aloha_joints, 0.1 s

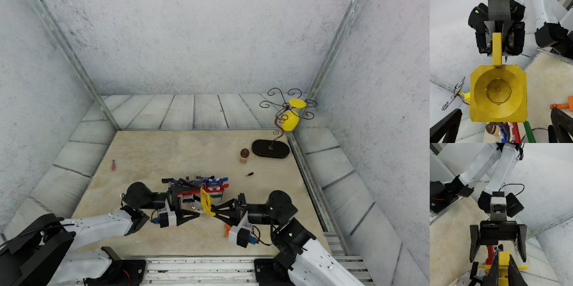R joints 34 38 22 14 -53 -56, 124 -58 270, 6 100 -3, 58 -1 81, 11. L joints -35 79 21 65 58 48, 174 8 225, -6 -100 6, -60 -1 -80, 97. Camera -55 -55 792, 66 -1 -75, -1 -100 0
[-0.605, 1.386, 0.372, 1.129, 1.020, 0.833, 0.99, 0.590, 0.664, 0.387, 0.245, -0.923, -0.974, 0.11]

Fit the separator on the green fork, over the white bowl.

[-0.611, 1.384, 0.381, 1.114, 1.013, 0.837, 1.00, 0.589, 0.664, 0.391, 0.244, -0.924, -0.974, 0.00]
